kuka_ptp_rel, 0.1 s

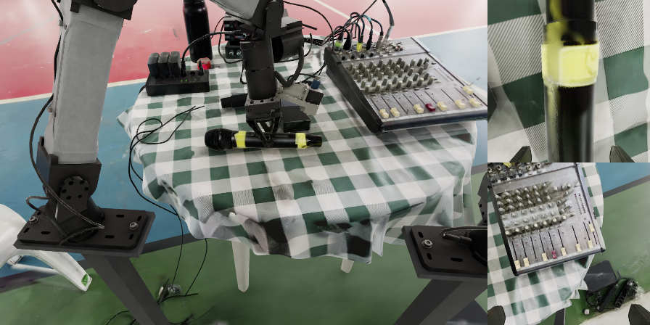R joints -13 76 99 -84 -5 -11, 269 -357 321, 49 -2 -87, -2 -100 1, 92. L joints -44 121 87 -59 15 45, 241 15 30, -22 -15 -97, -98 0 22, 59. Camera -252 0 412, 72 11 -68, 10 -99 -5

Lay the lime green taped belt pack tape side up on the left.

R: PTP_REL {A1 2.05, A2 -0.52, A3 -1.67, A4 0.93, A5 0.50, A6 1.11}
L: PTP_REL {A1 0.30, A2 -0.67, A3 1.64, A4 -2.23, A5 0.16, A6 0.30}
L: GRIP(60.7)
